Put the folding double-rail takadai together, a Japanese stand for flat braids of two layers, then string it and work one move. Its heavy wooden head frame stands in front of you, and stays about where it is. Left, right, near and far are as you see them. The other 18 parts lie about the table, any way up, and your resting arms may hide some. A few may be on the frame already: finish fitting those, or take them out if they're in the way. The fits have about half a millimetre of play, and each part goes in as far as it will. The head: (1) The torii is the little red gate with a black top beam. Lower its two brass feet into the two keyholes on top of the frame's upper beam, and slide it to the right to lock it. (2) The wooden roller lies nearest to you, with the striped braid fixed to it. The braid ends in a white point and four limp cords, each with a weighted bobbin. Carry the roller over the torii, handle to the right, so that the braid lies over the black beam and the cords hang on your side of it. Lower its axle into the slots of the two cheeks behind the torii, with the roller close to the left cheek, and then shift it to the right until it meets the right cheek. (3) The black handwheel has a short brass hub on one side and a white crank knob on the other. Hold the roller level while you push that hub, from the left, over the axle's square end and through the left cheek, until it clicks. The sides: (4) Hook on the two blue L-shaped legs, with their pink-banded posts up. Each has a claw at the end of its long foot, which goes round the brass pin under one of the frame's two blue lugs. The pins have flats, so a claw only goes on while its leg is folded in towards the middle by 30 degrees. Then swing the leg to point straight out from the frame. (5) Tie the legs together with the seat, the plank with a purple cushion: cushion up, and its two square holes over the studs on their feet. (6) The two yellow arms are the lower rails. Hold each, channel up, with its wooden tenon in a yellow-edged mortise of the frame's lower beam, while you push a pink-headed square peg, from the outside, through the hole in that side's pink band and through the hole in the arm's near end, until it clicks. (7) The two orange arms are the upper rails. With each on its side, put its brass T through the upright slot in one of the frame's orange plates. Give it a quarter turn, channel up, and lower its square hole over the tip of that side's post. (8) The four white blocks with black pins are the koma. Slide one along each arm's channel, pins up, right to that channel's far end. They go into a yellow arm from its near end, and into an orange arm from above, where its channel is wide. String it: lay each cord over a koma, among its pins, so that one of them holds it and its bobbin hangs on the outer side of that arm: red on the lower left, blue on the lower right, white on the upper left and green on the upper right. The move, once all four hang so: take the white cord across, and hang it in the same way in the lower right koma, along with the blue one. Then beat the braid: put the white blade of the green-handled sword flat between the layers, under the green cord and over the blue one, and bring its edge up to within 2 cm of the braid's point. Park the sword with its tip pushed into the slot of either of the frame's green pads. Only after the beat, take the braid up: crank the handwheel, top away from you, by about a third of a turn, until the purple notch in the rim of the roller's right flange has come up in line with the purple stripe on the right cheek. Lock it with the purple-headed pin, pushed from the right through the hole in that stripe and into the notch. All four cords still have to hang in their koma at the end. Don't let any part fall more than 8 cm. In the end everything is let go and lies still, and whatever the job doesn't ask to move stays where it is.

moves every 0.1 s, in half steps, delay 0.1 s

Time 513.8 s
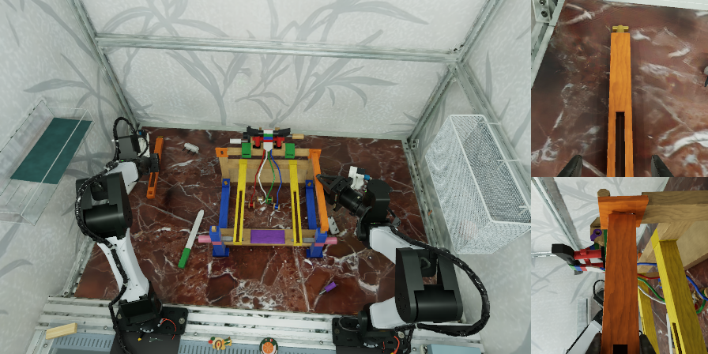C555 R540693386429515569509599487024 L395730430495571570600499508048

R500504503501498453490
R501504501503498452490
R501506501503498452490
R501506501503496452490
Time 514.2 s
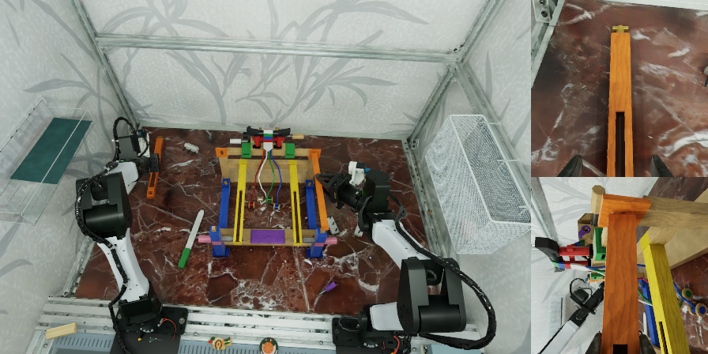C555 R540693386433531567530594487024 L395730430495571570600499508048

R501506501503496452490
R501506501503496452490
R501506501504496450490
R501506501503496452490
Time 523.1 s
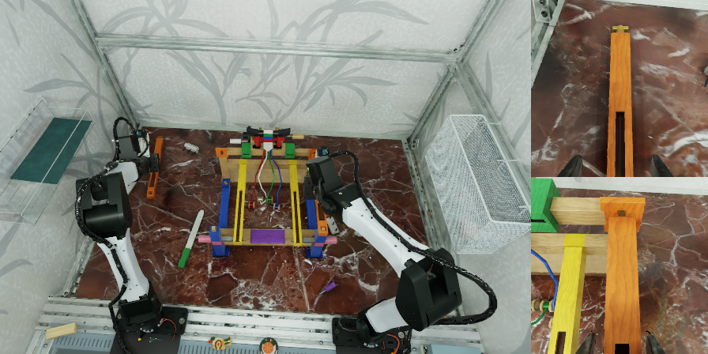C555 R540696386502569572600500498035 L395730430495571570600499508048

R496510493494496500500
R496510493494496500500
R497492483
R498472473497498500500
R500456466
R500446460499500499500
R503462472
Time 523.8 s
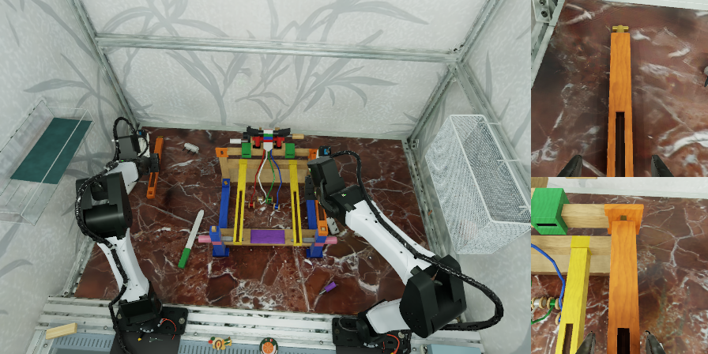C555 R539690383500567574600502499035 L395730430495571570600499508048

R504486479493502496500
R506506486489502494500
R504512490489500494500
R503510492491500494500
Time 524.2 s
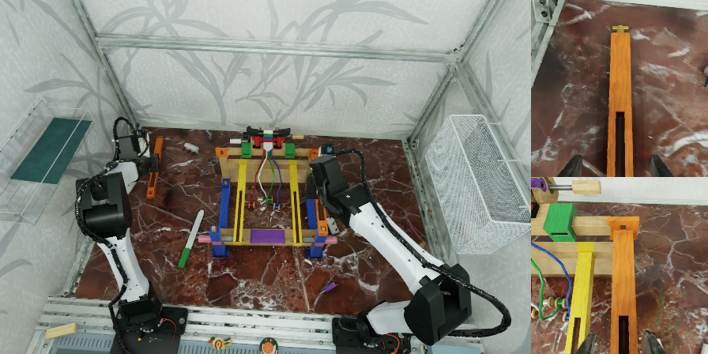C555 R540687381500567574600502498035 L395730430495571570600499508048

R501510493491500494500
R501510493491500494500
R501510493491500494500
R500508494491500494500
R500508494491500494500
R500508494491498494500
R500510494491498494500
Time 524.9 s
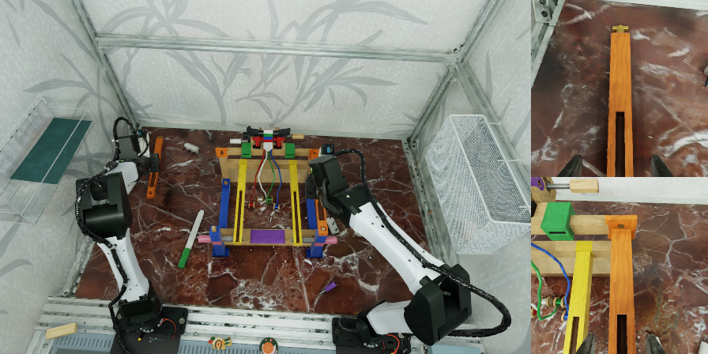C555 R540687381501567574600502497035 L395730430495571570600499508048

R500510494491498494500
R500510494491498494500
R500510494491498494500
R500510494491498494500
R499510496493498496500
R497512497494498497500
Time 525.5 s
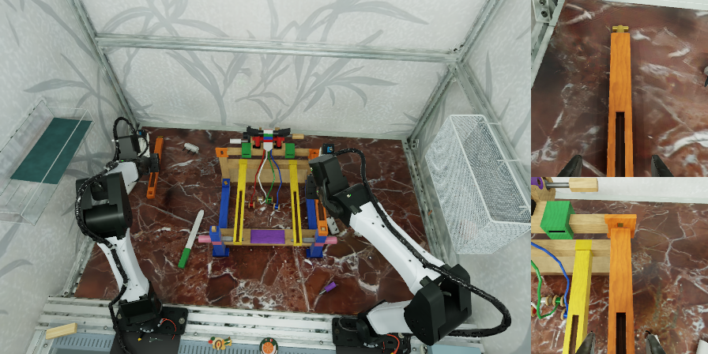C555 R540687381501568574600501497035 L395730430495571570600499508048

R497512497494498497500
R499510499
R497508500
R497508500
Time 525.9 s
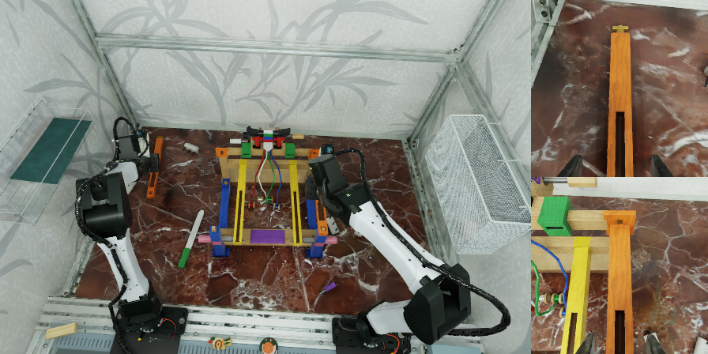C555 R540687380502569573600500497035 L395730430495571570600499508048

R496506501
R497506500
R497506500
R497506500 L500514514
R497506500 L502530527501502499500
R496506501 L502528527
R497506500 L500536534
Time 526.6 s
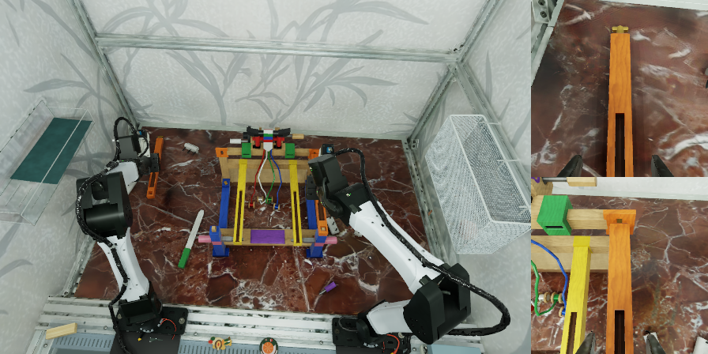C555 R540687380502569572600500497035 L395731431495571570600499508048

R497504500 L502532535
L502522538
L503520534
L502520530
